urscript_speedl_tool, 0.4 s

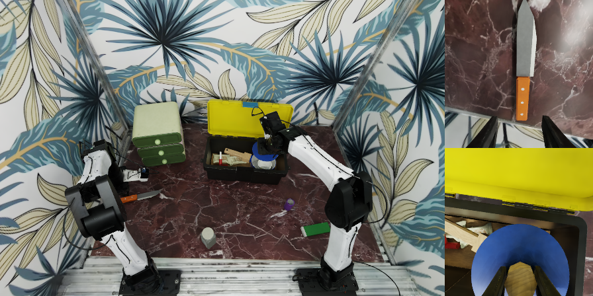R 191 725 564, -3 86 51, 100 0 6, 30. L -390 816 420, 2 100 1, 28 0 -96, 46. Camera 904, 1 79 61, 100 -1 0

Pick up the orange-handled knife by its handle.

speedl(in_tool([0.000, 0.000, 0.000, 0.00, 0.00, 0.00]), a=5) # right
rq_move(255) # right
speedl(in_tool([-0.026, -0.001, 0.010, -0.02, -0.03, 0.04]), a=5) # left
rq_move(122) # left
